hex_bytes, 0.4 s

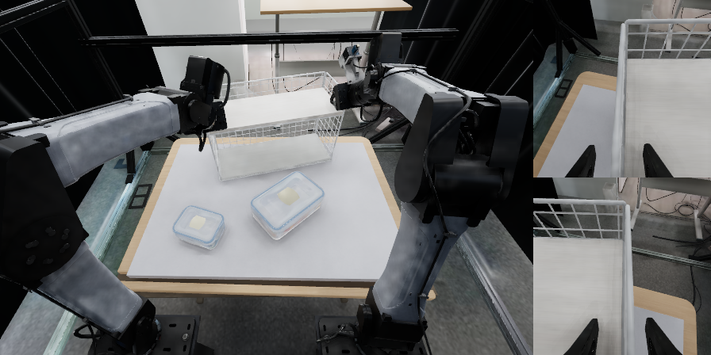R 208 363 615, -21 60 77, 97 0 26, 42. L -173 362 521, -22 60 77, 97 3 25, 42. Camera 585, -2 76 65, 100 2 0

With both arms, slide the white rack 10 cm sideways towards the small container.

8098028087F27FB7F98D780680080A8038047FA907
